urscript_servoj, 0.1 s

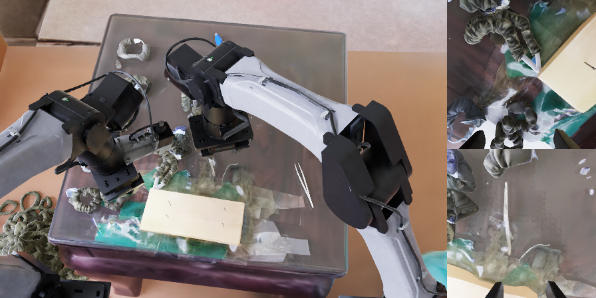R joints 49 129 113 -75 0 32, 282 18 74, -2 -1 -100, 28 -96 1, 38. L joints -28 79 53 -56 2 29, 216 193 84, 9 -8 -99, -84 -54 -3, 63. Camera -88 -7 843, 44 3 -90, 5 -100 0
servoj([0.8516, 2.2430, 1.9695, -1.3084, 0.0079, 0.5620]) # right
rq_move(148) # right
servoj([-0.4945, 1.3852, 0.9225, -0.9838, 0.0408, 0.5099]) # left
rq_move(81) # left

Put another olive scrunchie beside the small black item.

servoj([0.7862, 2.0593, 1.7210, -1.2356, 0.0110, 0.4825]) # right
rq_move(145) # right
servoj([-0.5398, 1.5132, 1.0445, -1.0220, 0.0007, 0.2121]) # left
rq_move(80) # left
